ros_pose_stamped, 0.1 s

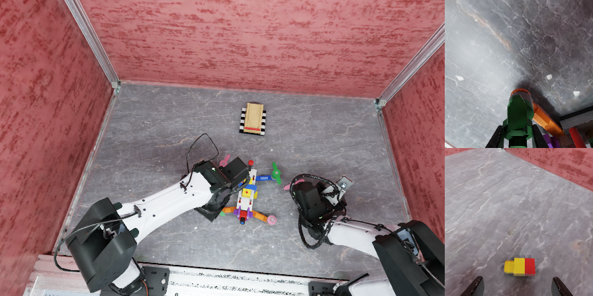R 311 -302 47, 66 -62 -41, -68 -73 1, 57. L 213 89 74, 1 0 -100, 86 -51 0, 25. Camera 25 54 827, 47 3 -88, 8 -100 1
right_pose: {position: {x: 0.3106, y: -0.3016, z: 0.0471}, orientation: {x: 0.783, y: -0.305, z: 0.503, w: 0.203}}
right_gripper: {position: 0.0574}
left_pose: {position: {x: 0.2131, y: 0.0890, z: 0.0739}, orientation: {x: -0.869, y: -0.496, z: -0.004, w: 0.001}}
left_gripper: {position: 0.0253}

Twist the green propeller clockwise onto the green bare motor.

right_pose: {position: {x: 0.3106, y: -0.3017, z: 0.0472}, orientation: {x: 0.782, y: -0.305, z: 0.504, w: 0.204}}
right_gripper: {position: 0.0589}
left_pose: {position: {x: 0.2141, y: 0.0873, z: 0.0729}, orientation: {x: -0.871, y: -0.491, z: -0.008, w: 0.004}}
left_gripper: {position: 0.0127}
